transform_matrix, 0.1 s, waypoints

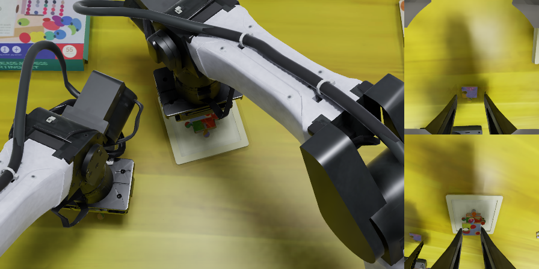R 298 18 50, 1 1 -100, 28 -96 -1, 29. L 181 148 26, 2 -1 -100, -9 -100 1, 45. Camera 1 0 853, 31 1 -95, 0 -100 -2
right matrix: 0.961 0.276 0.010 0.298 0.276 -0.961 0.010 0.018 0.013 -0.007 -1.000 0.050; gripper: 0.029
left matrix: 0.995 -0.094 0.019 0.181 -0.094 -0.996 -0.010 0.148 0.019 0.008 -1.000 0.026; gripper: 0.045

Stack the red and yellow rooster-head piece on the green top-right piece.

right matrix: 0.965 0.261 -0.007 0.291 0.261 -0.965 -0.010 0.012 -0.009 0.008 -1.000 0.033; gripper: 0.024
left matrix: 0.996 -0.093 -0.011 0.175 -0.093 -0.996 0.002 0.151 -0.011 -0.001 -1.000 0.012; gripper: 0.046
